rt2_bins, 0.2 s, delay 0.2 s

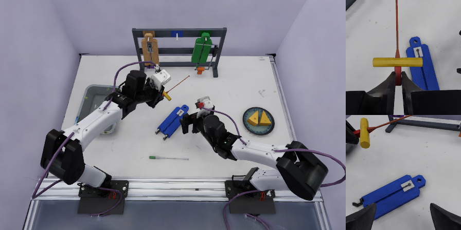R 279 -59 123, 83 46 -31, 43 -89 -15, 86. L 350 66 176, 56 -62 -56, -76 -65 -3, 9. Camera -148 8 966, 46 1 -89, 0 -100 -1

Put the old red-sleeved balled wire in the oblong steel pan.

0 135 134 135 128 109 139 0 127 129 127 128 128 129 255
